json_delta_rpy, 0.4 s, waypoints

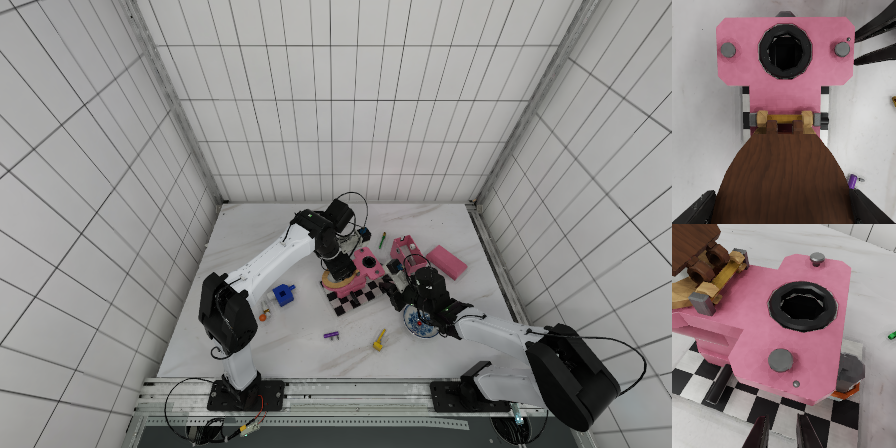R 289 -91 106, 61 61 -50, 70 -71 -2, 19. L 307 44 190, 16 -30 -94, -88 -47 0, 79. Camera -119 57 882, 64 1 -76, 0 -100 0

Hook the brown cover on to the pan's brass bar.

{"right": {"position": {"x": 0.0, "y": 0.0, "z": -0.3}, "rotation": {"roll": -0.2, "pitch": 0.0, "yaw": 0.0}, "grip": 0.21}, "left": {"position": {"x": 2.0, "y": -2.0, "z": -4.0}, "rotation": {"roll": 0.0, "pitch": 0.1, "yaw": -0.5}, "grip": 0.40}}
